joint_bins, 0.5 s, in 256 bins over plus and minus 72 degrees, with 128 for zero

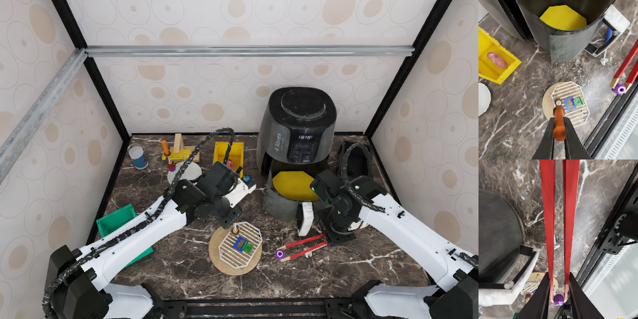R joints 31 73 63 -80 2 105, 173 -210 158, 1 -2 -100, -97 -25 -1, 25. L joints -45 77 68 -50 4 8, 236 60 203, 31 -41 -86, -79 -61 0, 15. Camera -121 58 884, 63 -2 -78, -2 -100 1

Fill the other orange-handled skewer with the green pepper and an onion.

128 128 128 128 128 128 38 119 130 153 107 128 128 0
